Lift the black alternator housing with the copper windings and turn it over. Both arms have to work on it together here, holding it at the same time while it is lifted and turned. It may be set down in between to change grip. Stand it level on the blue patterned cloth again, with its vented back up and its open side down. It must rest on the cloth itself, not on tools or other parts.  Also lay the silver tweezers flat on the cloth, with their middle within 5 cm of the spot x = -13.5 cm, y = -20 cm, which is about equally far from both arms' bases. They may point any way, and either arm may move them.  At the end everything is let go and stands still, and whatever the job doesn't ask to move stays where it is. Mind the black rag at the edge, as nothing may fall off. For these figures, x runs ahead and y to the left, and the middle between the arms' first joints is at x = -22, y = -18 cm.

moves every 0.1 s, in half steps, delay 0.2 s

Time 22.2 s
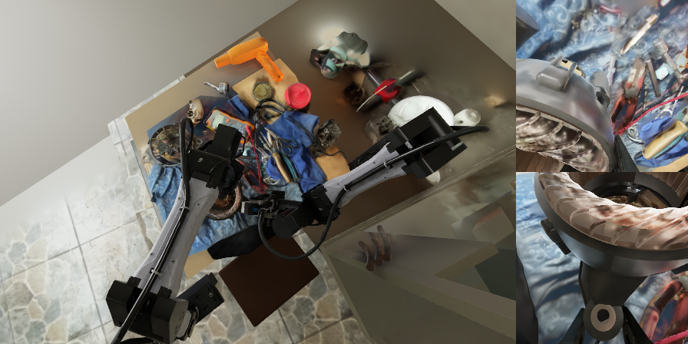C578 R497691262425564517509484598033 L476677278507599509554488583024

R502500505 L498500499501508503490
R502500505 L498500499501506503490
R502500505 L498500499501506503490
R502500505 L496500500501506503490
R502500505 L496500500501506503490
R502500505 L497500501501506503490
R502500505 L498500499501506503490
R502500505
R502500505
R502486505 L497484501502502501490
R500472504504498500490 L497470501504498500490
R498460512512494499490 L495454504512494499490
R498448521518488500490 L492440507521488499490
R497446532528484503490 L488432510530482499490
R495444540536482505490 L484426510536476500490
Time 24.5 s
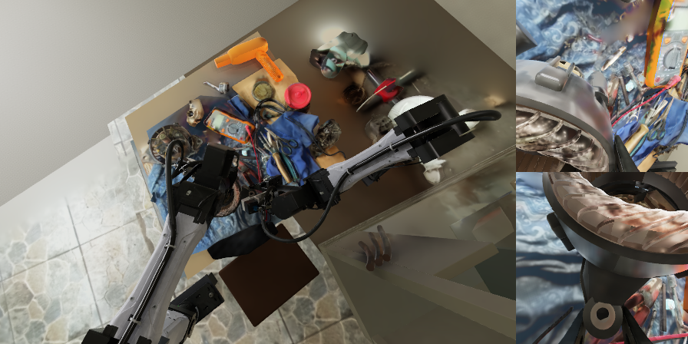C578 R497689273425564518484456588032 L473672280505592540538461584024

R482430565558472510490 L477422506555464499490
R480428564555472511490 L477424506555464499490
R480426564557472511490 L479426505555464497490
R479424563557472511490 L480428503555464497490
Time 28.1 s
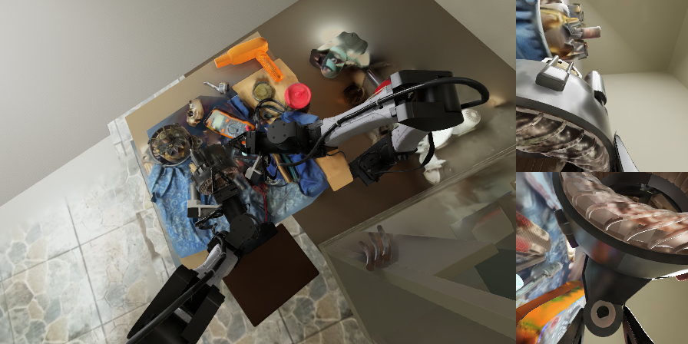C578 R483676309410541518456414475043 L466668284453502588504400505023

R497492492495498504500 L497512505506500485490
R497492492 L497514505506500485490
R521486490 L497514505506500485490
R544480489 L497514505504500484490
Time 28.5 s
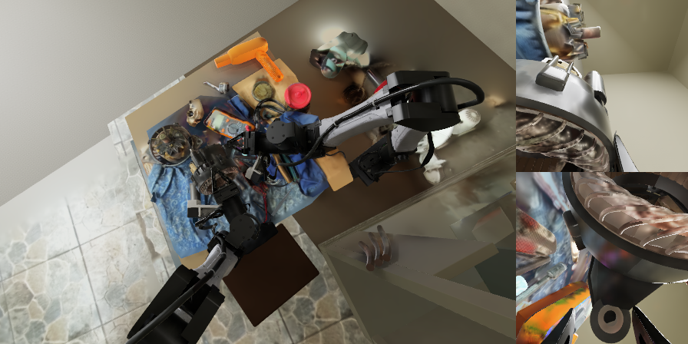C578 R483677308410541517456414474052 L466668284453502588504400505023

R562470494483492498500 L497514505504500484490
R566460498470482498500 L497512505506500483490
R546464501458474499500 L497512505506500483490
R529476504453470496500 L497512505506500485490
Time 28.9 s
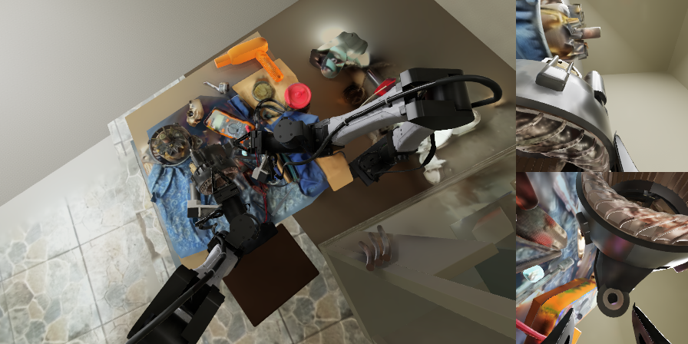C578 R489675308411543514455414476052 L466668284453502588504400505023

R518492496451466490500 L497512505506500485490
R509486491450464492500 L497512505506500485490
R496466491450464497500 L497514505506502485490
R491466491451464495500 L497512505506500485490
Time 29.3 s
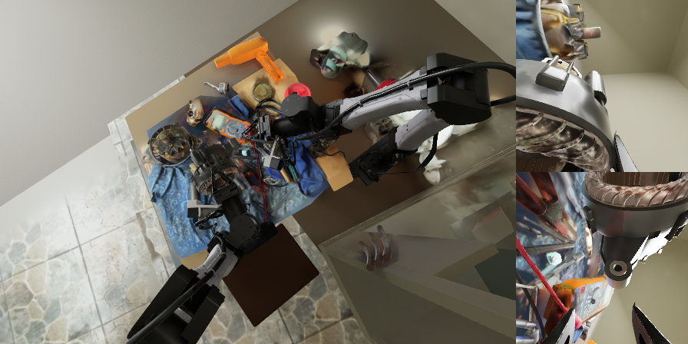C578 R494674313413549495451413491052 L466668284453502588504400505023

R494480486427490485500 L497514505504500484490
R497486480405518476500 L497514505504500484490
R499488479388542465500 L497512505506500485490
R500490487378554457500 L497512505506502485490
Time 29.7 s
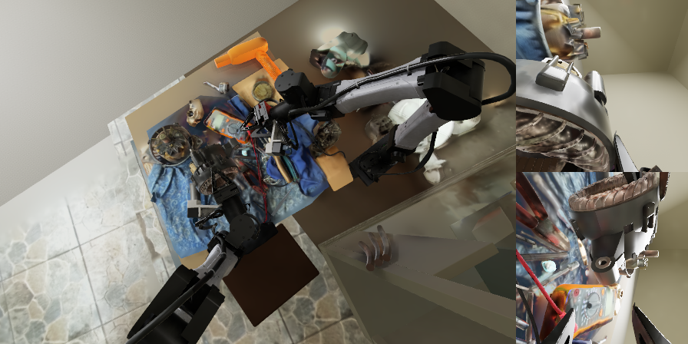C578 R493672315417548473447416512052 L466668284453502588504400504023

R498492495375562454500 L497512505506502485490
R497494496373564450500 L499512506506502485490
R496494498373566450500 L497514505503500486490
R496494498371566449500 L497514505503500486490
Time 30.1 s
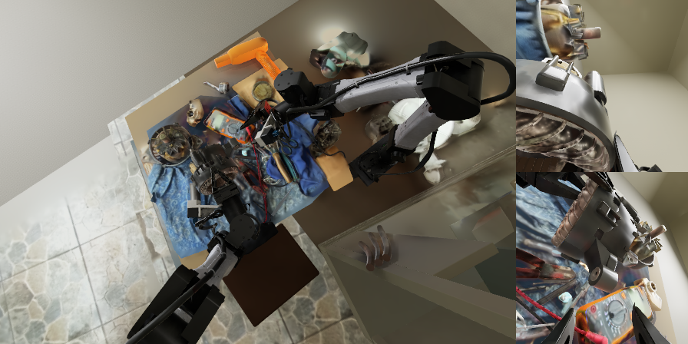C578 R493672312418548468444449566052 L466668284453502588504400504023

R497494501371566449500 L497512505506500485490
R497496501371566449500 L497512505506502485490
R496496503371566449500 L497512505506502485490
R496496503372568447500 L497514505506502485490
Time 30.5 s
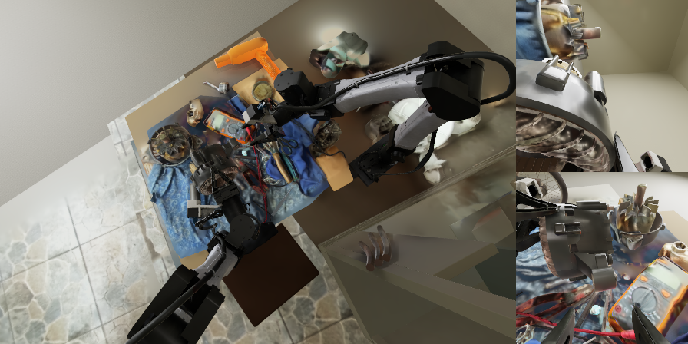C578 R494672311419548466467511594052 L466668284453502588504400504023

R496494503374568448500 L497514505503500486490
R496494503373568450500 L497514505503500486490
R492492507397540456500 L497512505506500485490
R489494512418514462500 L497512505506500485490
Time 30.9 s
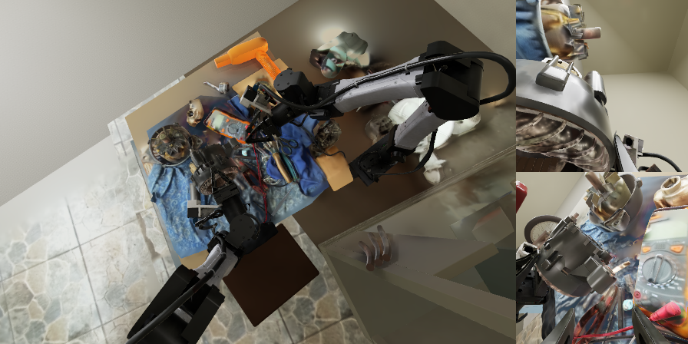C578 R494672310420548464508568573052 L466668284453502588504400504023

R484492514439490471500 L499512506506502485490
R484486505450478479500 L499512506506502485490
R488480496468480492500 L497512505506502485490
R488478492472478497500 L497514505503500486490
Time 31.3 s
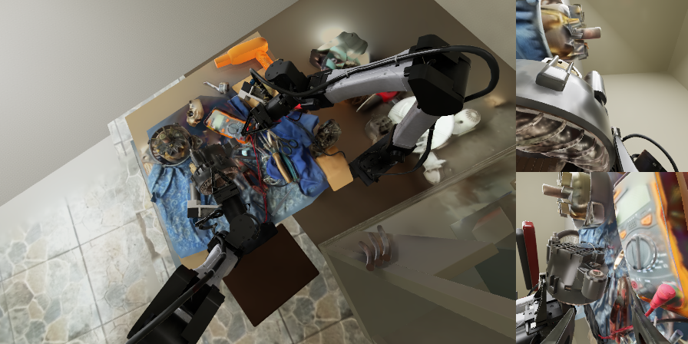C578 R493673313427549453534586537052 L466668284453502588504400504023

R488484492472478493500 L497514505503500486490
R486488497475478492500 L497512505506500485490
R487490500475476492500 L497512505506502485490
R485486499473472491500 L497512505506502485490
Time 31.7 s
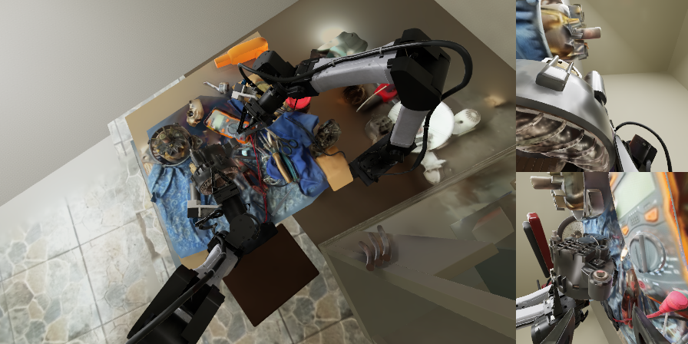C578 R491672313436546439540588525052 L466668284453502588504400504023

R487484500480478499500 L497514505506502485490
R488484501492486512500 L497514505503500486490
R496482498498492512500 L497514505503500486490
R498484499498494508500 L497512505506500485490
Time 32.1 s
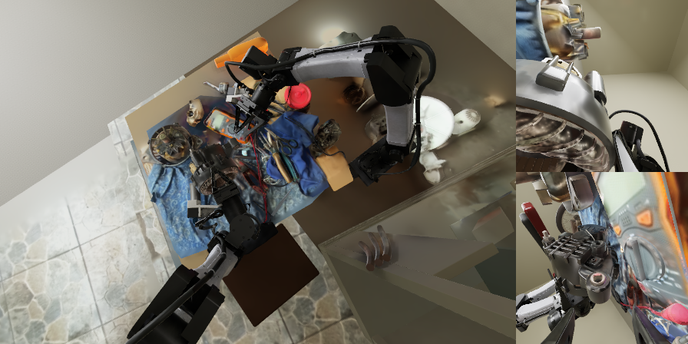C578 R489673314447543427547587516052 L466668284453502588504400504023

R497486501499496506500 L497512505506502485490
R496488503499496506500 L497512505506502485490
R499494502 L497514505506502485490
L497514505503500486490
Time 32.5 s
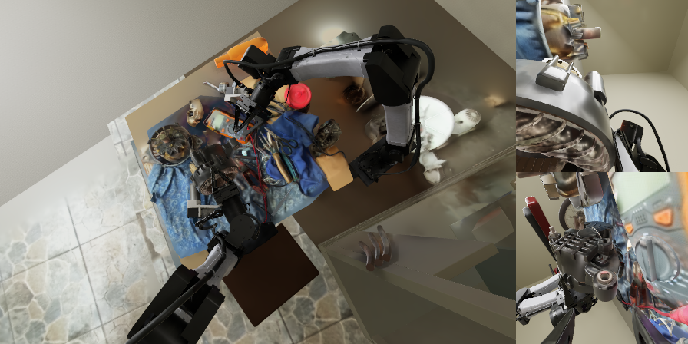C578 R489671314447540425544588517052 L466668284453502588504400504023

L497514505503500486490
L497512505506500485490
L497512505506502485490
L497512505506502485490
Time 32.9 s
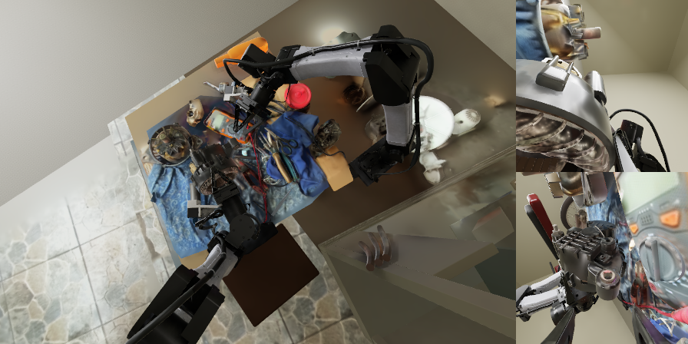C578 R489671314448539424542589517052 L466668284453502588504400504023

R489512490 L497514505506502485490
R484520483 L497514505503500486490
R480524478 L497514505503500486490
R486526475497500492500 L497512505506500485490
R489526469497500492500 L497512505506500485490
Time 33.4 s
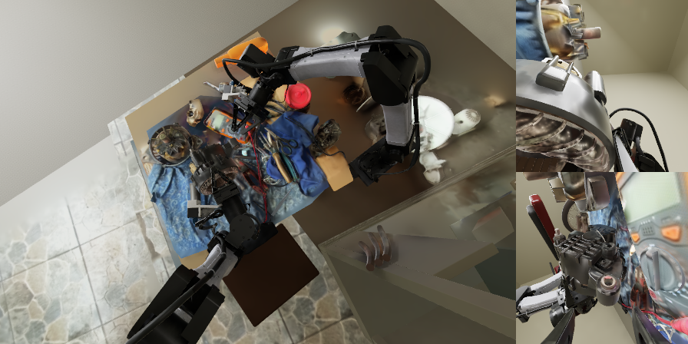C578 R487672314446538425540590517052 L466668284453502588504400504023

R490522472499500493500 L497512505506502485490
R491520473499500493500 L497512505506502485490
R493522474499502493500 L497514505506502485490
R492524476501502494500 L497514505503500486490
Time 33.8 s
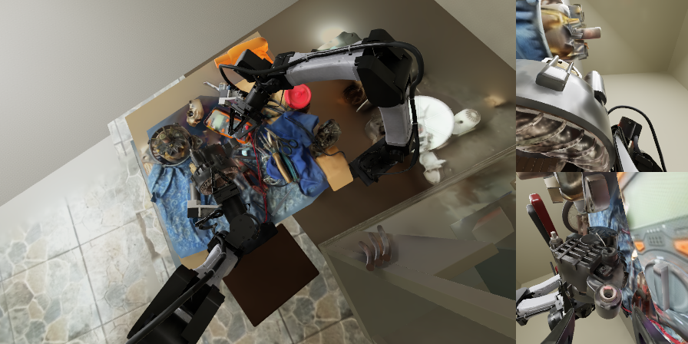C578 R485673312447538424540590517052 L466668284453502588504400504023

R497524476500502491500 L497514505503500486490
R502528479499502488500 L497512505506500485490
R505526482499502488500 L497512505506502485490
R506526485500502491500 L497512505506502485490
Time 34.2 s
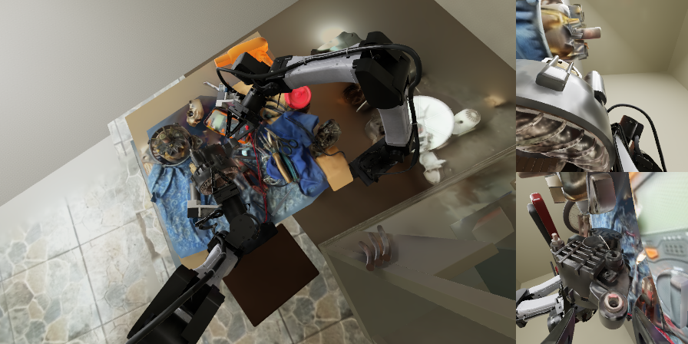C578 R483673310446537424539591517052 L466668284453502588504400504023

R506522485500502491500 L497514505506502485490
R506522485500500491500 L497514505503500486490
R506524485500500491500 L497514505503500486490
R506520488501500494500 L497512505506500485490
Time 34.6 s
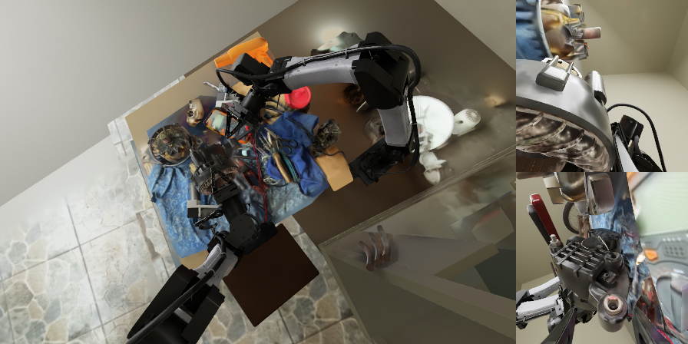C578 R482674310446537424540590516052 L466668284453502588504400504023

R506516492 L497512505506500485490
R503508499 L499512506506502485490
L499512506506502485490
L497512505506502485490
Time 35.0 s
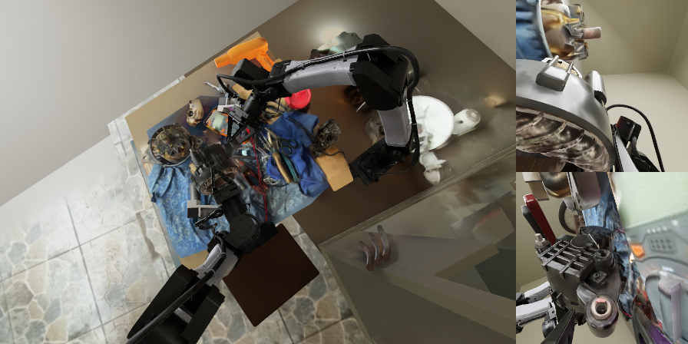C578 R483677308448539424543589517052 L466668284453502588504400504023

R500498500500500500460 L497514505505500487490
R498498499500500500460 L497514505503500486490
R500500500500500500470 L497514505503500486490
R500502500501502498471 L497512505506500483490
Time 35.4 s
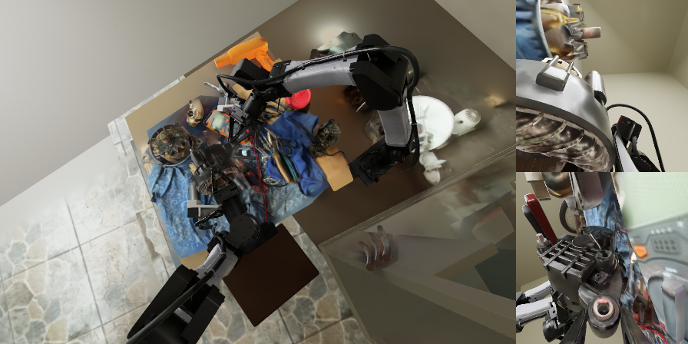C578 R483676308448539424542589516031 L466668284453502588504400505023

R500502500501502498471 L497512505506500483490
L497512505506500485490
L497512505506500485490
L497512505506500485490
L497512505506500485490
L497514505506500485490
L497514505506500485490
L497514505504500484490
L497514505504500484490
L497512505506500483490
L497512505506500483526
L497512505506500485526
L497510505506500483520
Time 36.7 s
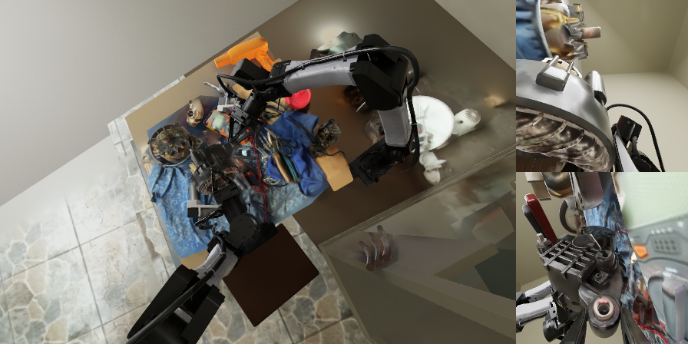C578 R483676308448539424542589516031 L466669284453502588505400505025

L504492505513502480500
L505492503513502480500
L504492502511502483500
L515488479502502488500
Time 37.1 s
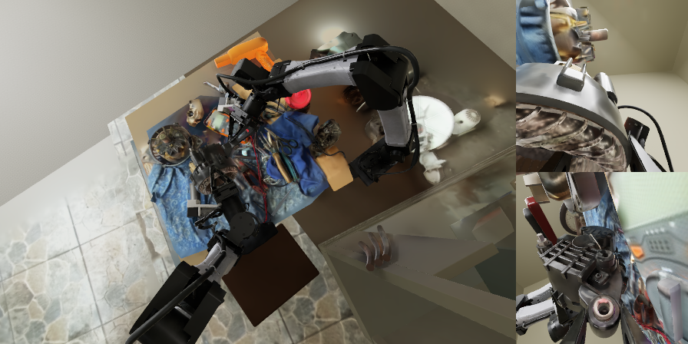C578 R483676308447539424544588514031 L465671284452504588505400507048

L526482455494502495500
L528474438486506502500
L525474430481510502500
L505472442486522497500
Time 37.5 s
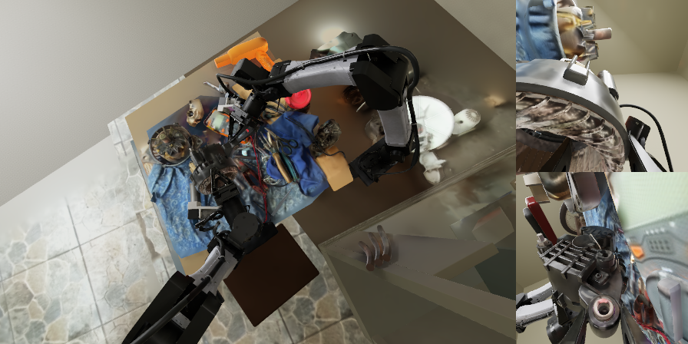C578 R483676308447539424544589515031 L467671281453509588504401513048

L492464455496530487500
L490474468494542486509
L490486475487548491509
L497490480485554494514
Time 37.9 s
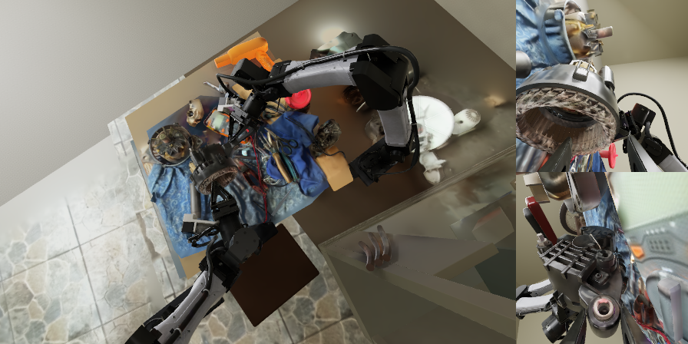C578 R483676308447539424544589515031 L466669272463519591508403523050

L504492484485558494510
L508494488485560494514
L512496490485562494510
L515496492488564494514
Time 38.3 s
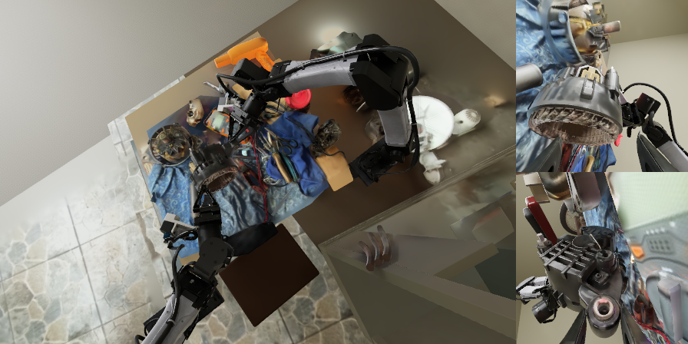C578 R483676308447539424544589515031 L460669268482529594509406531068

L518498491488566494510
L522500493487570495511
L524492497489570495507
L525472508496572494500
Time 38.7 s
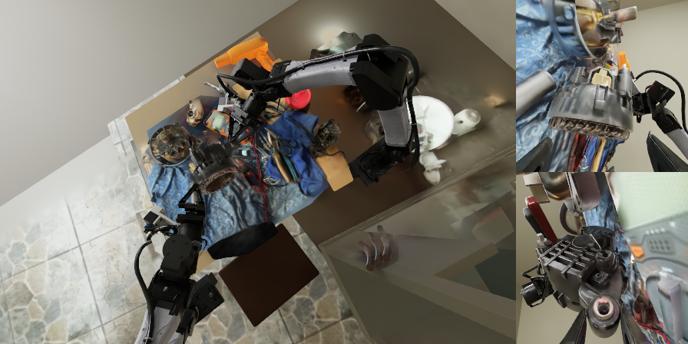C578 R483676308447539424544589515031 L455672267504542591514410541086

L523466516499572493500
L519470519499570493500
L519470521501570494500
L513468527505568496500
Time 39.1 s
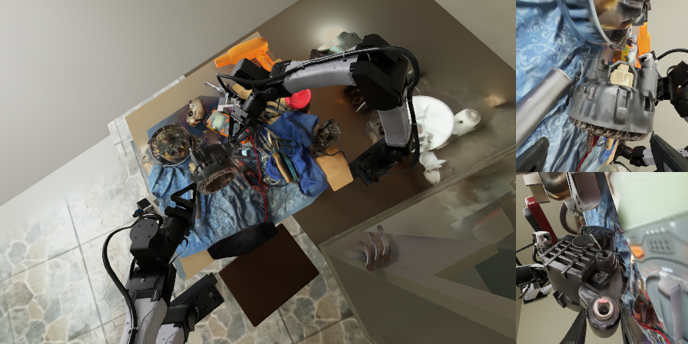C578 R483676308447539424544589515031 L452676268529553579520415549091

L506468532509568496500
L515474537515554497500
L525478542522542500500
R502500501 L534482535520526501500
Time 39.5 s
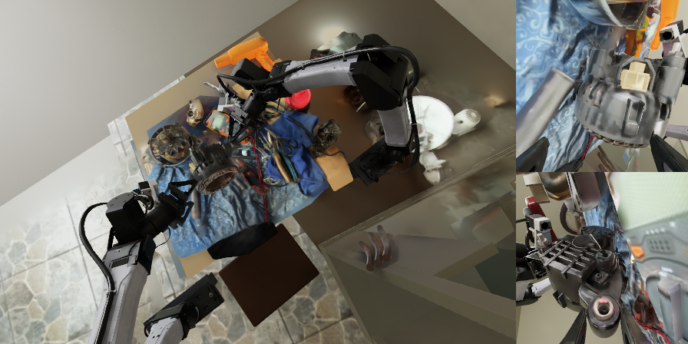C578 R483676308447539424544589515031 L451678271553559561529420553091

R502498501503498504490 L533486533517516502500
R496474487501492512490 L543496518510516498500
R491450473499486520490 L552506504500518496500
R498446470505490525490 L549506496503520499500
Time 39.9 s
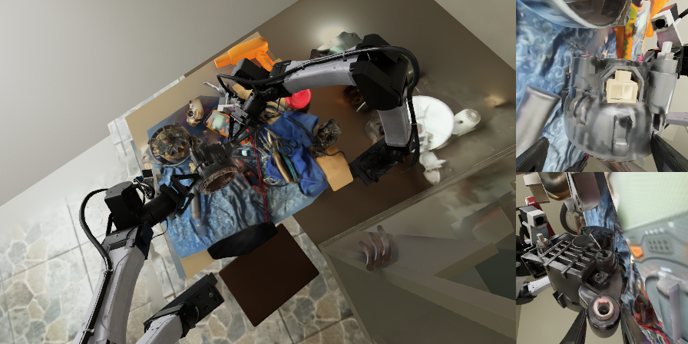C578 R483676308447539424544589515031 L453678276559555559534417544091

R503442463510492528490 L551504493509524505500
R509436457518496530490 L549502487515530510492
R510432451523498530490 L546502485520532515492
R512428446527500530490 L541502481524532519500
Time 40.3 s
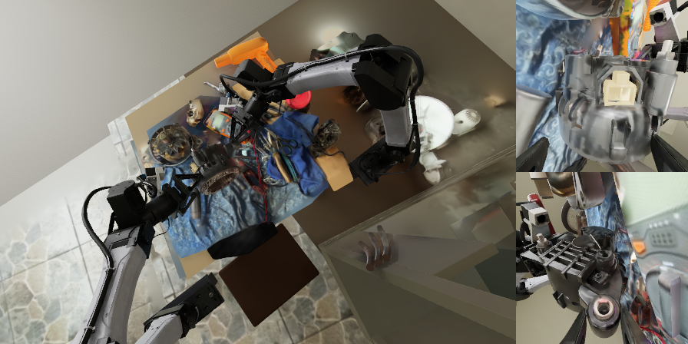C578 R484676308445538426538591518031 L455678276562553558535415540089

R515428445526500532490 L541504476525534522500
R517426437533500537490 L542504470527536523500
R517428432534498538490 L543504468528538524500
R517430428537498537490 L542504467531540527500
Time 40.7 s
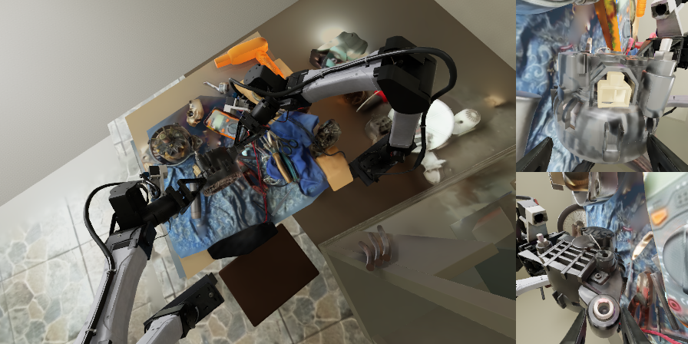C578 R488674304437544435533590529031 L457676275565551556545415526084

R516434425537498537490 L540504466533540528500
R517438419539498538490 L540506466535542529500
R516440416539498538490 L538506466536542530500
R515446413538498535490 L535506466538542531500
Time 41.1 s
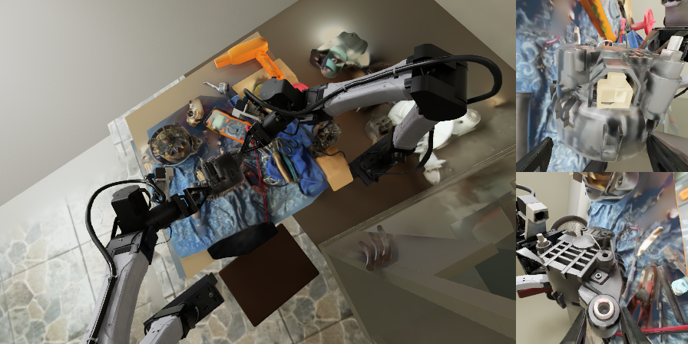C578 R492671298428548450525585547031 L460676271567551553557418507084

R513448410538498535490 L533504467540542532500
R512454407537498533490 L532504469542542533500
R513460405536498530490 L530504468543540534500
R511468404535498527490 L526506471543538534500
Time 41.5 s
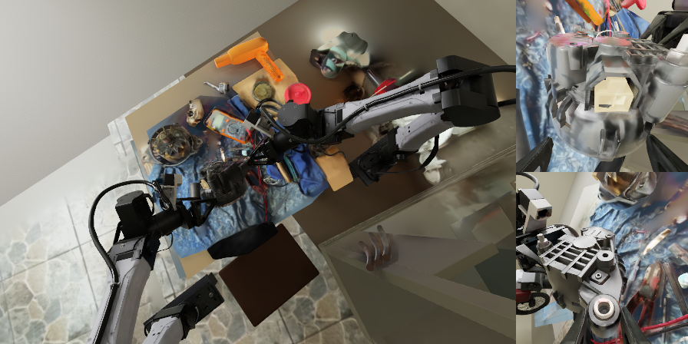C578 R496670290419549468518573566031 L462676267570552549566426485084

R511474404534498526490 L523506473543536535500
R510484406531498523490 L518504478543534534500
R507490407528498519490 L516502481546534533500
R506496411526498516490 L517500484547532531500
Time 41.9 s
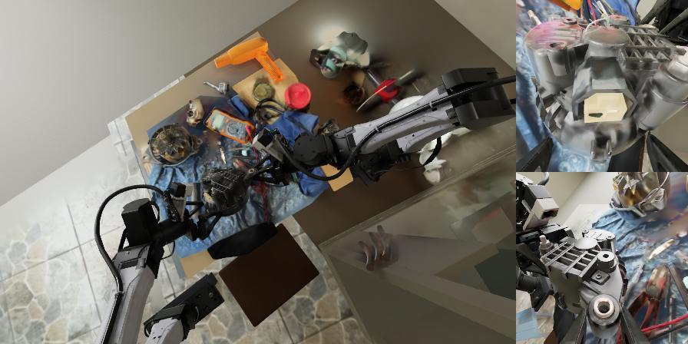C578 R499670281412545486514553584030 L465678261570554546571441462084

R503502411524498515490 L516496486548532529500
R501506415522498514490 L516494490547530527500
R499510419521498511490 L517490493548530525500
R496510426520498510490 L518484496547528522500
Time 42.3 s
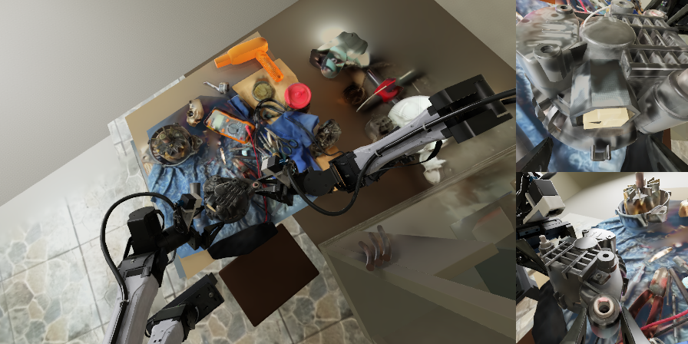C578 R501672272408539502515531594030 L466682257567558546573459445084

R490506432515498510490 L517480498546526519500
R482496448502498510490 L517476502538522513500
R476486459495502511490 L515480501531518509500
R476490454500498509490 L515486497527516509500
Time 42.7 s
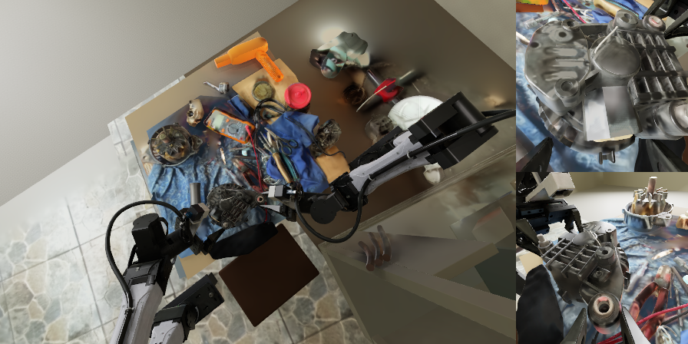C578 R504677264407535511515510598030 L467683255565558549570478432084

R476494451503498508490 L516488495525516508500
R476496454504494505490 L516488495521514507500
R477498452507490504490 L517490493520514506500
R476502450511488501490 L518492491519514503500
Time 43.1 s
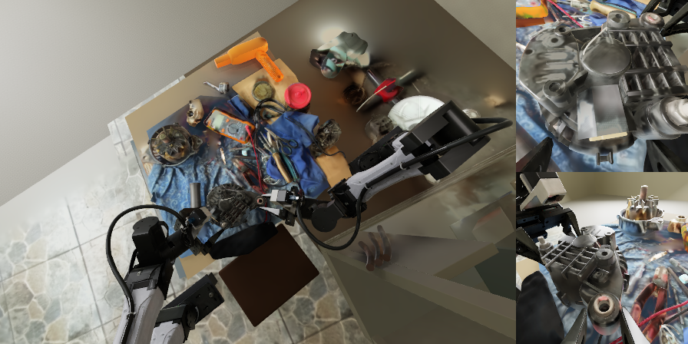C578 R504677262406529518522509597030 L467683255563557552569489428084

R476506450513488500490 L519494489520516506500
R478508451514486498490 L519494489516516504500
R477506452511482497490 L519496489512514502500
R476506454509480496490 L518496491509512500500
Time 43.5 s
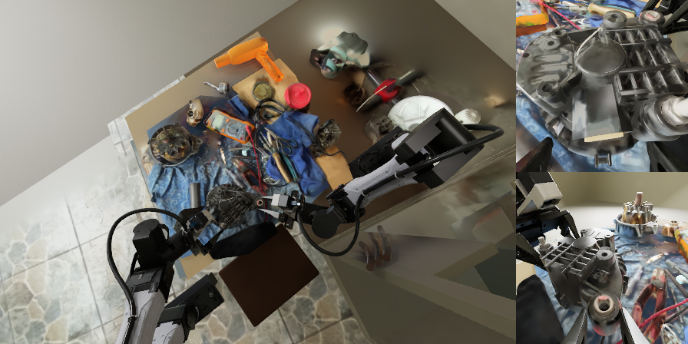C578 R504678261406525524526506596029 L467683255562556554567497426084

R476506454507480495490 L518496491507510499500
R476506454507478495490 L518496491507510499500
R476506454505478494490 L518496491505510498500
R476506454505478494490 L518496491505510498500
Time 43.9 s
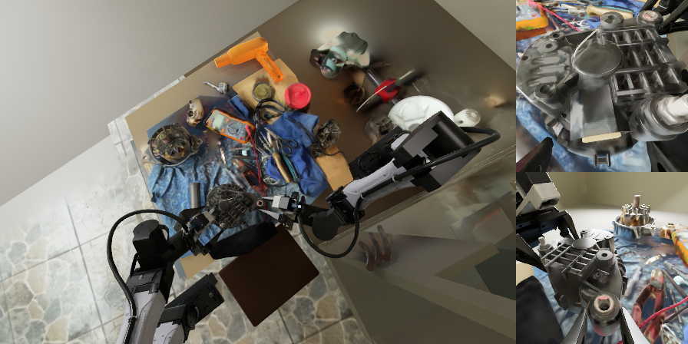C578 R504678261406524525527504596029 L467682255563556555566499425084

R476506454505478494490 L518496491505510498500
R476506454505478494490 L518496491505510498500
R481512479509488491531 L506498488499502502500
R488516505512498490531 L496500482491496504500
R488512505509498491523 L495500484493496505500
R487496504 L496496495
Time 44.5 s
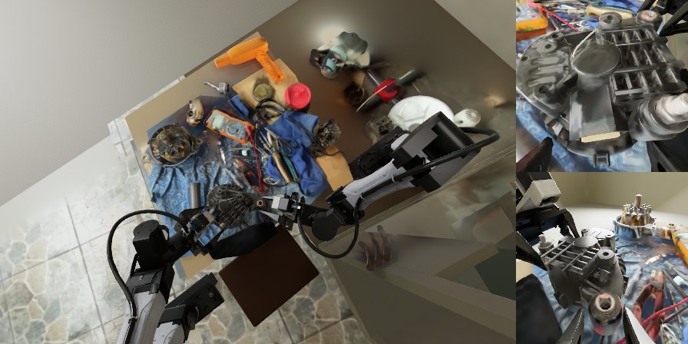C578 R504679261406526524525501597047 L467682254562556555566499425084

R504488497 L487480491
R520480492 L478466482
R541466490494502504500 L466440478506502501500
R554448483492504507500 L458410490517504502500
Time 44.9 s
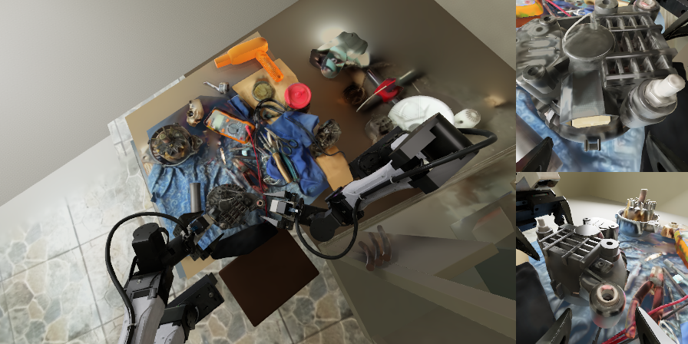C578 R505682261407528525524494597058 L466684250561561551568494427084

R545442487488506510500 L466408500526508502500
R553428489486508511500 L462396496529510504500
R564420490486508509500 L457386482525510504500
R565406486483508511500 L453376487528510507500
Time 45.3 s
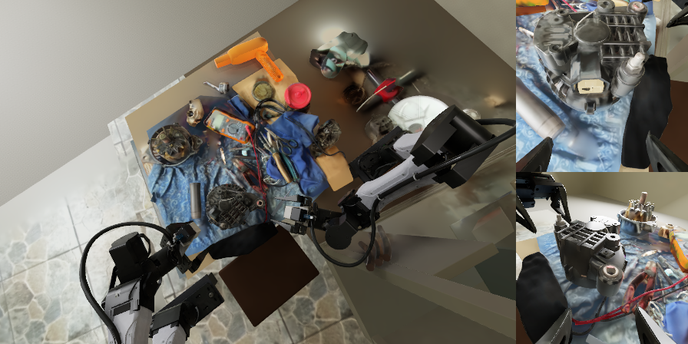C578 R514678258407529523522490597058 L459677244561563549570488429084

R555400490479510514500 L454378494533512510500
R529424497479510514500 L469418504530512511500
R503440495477510515500 L483452511528510512500
R491456495480508512500 L495474511520508508500
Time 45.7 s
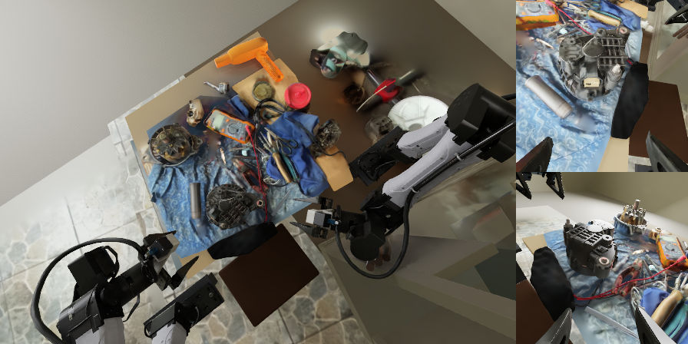C578 R526669256408530524521487597058 L453661239561561550569488429084

R490462493484506510500 L497476510513504505500
R490462493484506510500 L497476510512502502500
R491462491484506510500 L495476509511500501500
R492468494486504509500 L496480507509500500500
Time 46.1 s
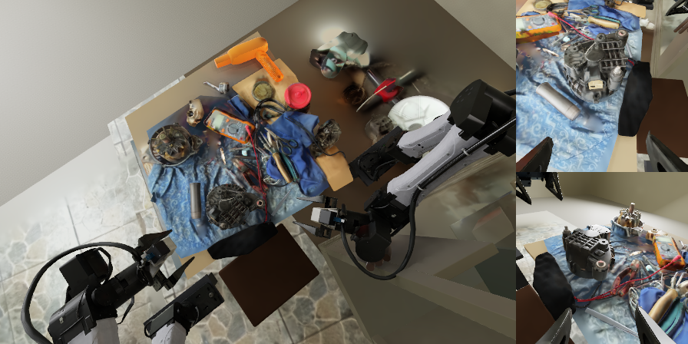C578 R527667256407528525523490597058 L452659239561560551567495426084

R495480497491502504500 L500488504
R498492499 L501492503
R498496499
hold
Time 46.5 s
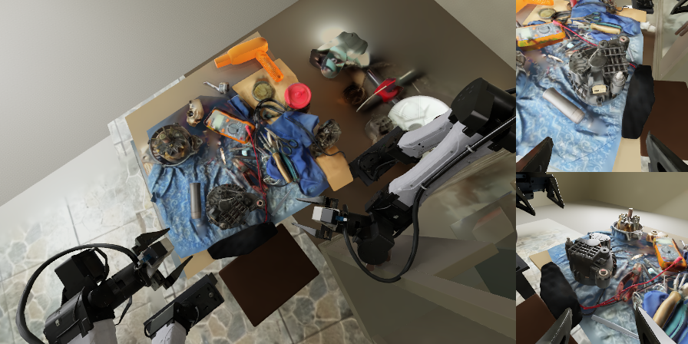C578 R526663255407527525525497597058 L451657240561558553567498425084

hold
hold
hold
hold
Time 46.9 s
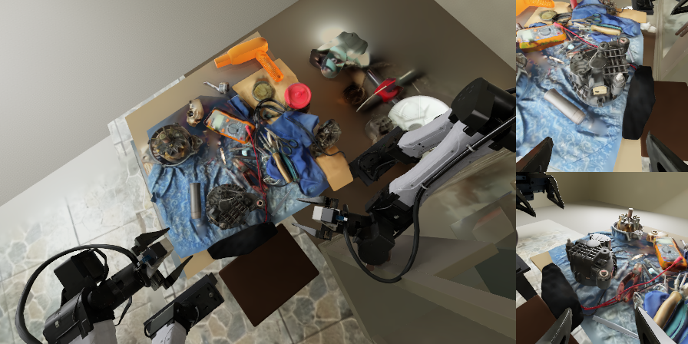C578 R526662255407527525525498597058 L451656240561558554567499425084

hold
hold
hold
hold
